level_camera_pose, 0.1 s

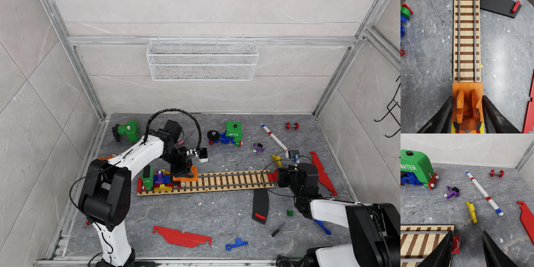R 349 799 483, -3 49 87, 100 -5 6, 46. L -33 774 455, 50 87 3, 7 -1 -100, 46. Camera 888, 1 77 64, 100 -1 0
R587700371497549587600495506046 L492694364550587503507499400046

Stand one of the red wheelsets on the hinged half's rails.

R593694367497562579598487514030 L489689364550587503506500400046
